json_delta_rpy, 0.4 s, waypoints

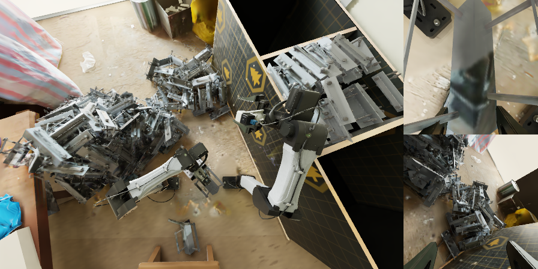R 284 -138 424, 48 75 -45, 77 -13 62, 83. L 59 11 108, -35 -30 -89, -70 72 3, 55. Camera 68 6 887, 26 -2 -97, -1 -100 1

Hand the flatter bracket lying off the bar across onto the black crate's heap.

{"right": {"position": {"x": -1.8, "y": 5.3, "z": 5.4}, "rotation": {"roll": 1.0, "pitch": -1.2, "yaw": 1.4}, "grip": 0.89}, "left": {"position": {"x": 45.8, "y": -3.7, "z": 79.1}, "rotation": {"roll": -13.3, "pitch": -5.5, "yaw": 2.2}, "grip": 0.16}}
